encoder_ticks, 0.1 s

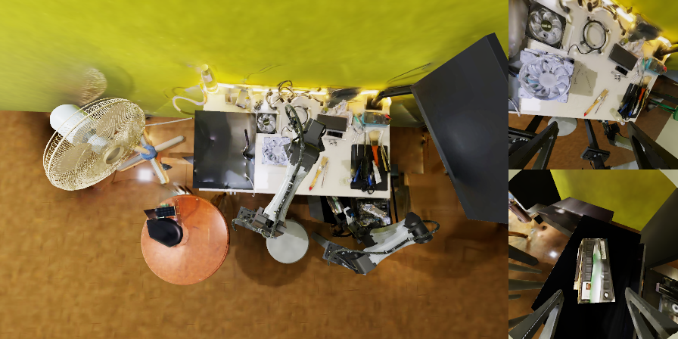R joints -36 170 33 52 -50 -83, 203 -210 396, 49 59 -64, 76 -65 -1, 86. L joints -5 97 108 -82 5 -45, 356 179 879, 30 -12 -95, 59 -75 28, 92. Camera 124 300 1834, 8 3 -100, 37 -93 1
1639,3982,2425,2637,1479,1104,86,1995,3153,3273,1111,2106,1538,92

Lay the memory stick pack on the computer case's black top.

1617,3904,2379,2562,1466,1061,86,1995,3153,3273,1111,2106,1538,93
